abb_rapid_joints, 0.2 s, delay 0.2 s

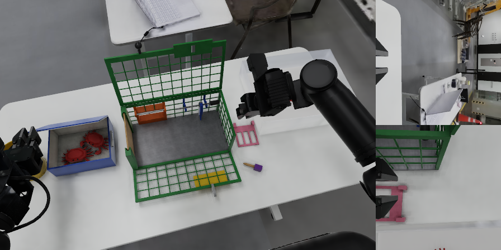R joints -45 -29 34 -65 -104 69 -55, 542 -219 97, 25 13 -96, -7 -99 -15, 20. L joints -26 73 -56 -101 75 -7 24, 563 383 212, 94 -4 -33, -4 -100 0, 16. Camera 153 62 863, 46 -11 -88, -24 -97 0
T_ROB_R: MoveAbsJ [-45.0,-29.2,33.8,-65.1,-104.3,68.8,-55.3], vmax, fine, tool0;
T_ROB_R: g_MoveTo 20.1;
T_ROB_L: MoveAbsJ [-26.0,73.1,-55.7,-101.1,75.5,-7.1,23.6], vmax, fine, tool0;
T_ROB_L: g_MoveTo 16.0;

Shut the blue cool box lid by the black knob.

T_ROB_R: g_MoveTo 18.6;
T_ROB_L: MoveAbsJ [-19.1,75.3,-59.5,-102.5,74.6,-12.3,24.3], vmax, fine, tool0;
T_ROB_L: g_MoveTo 0.0;
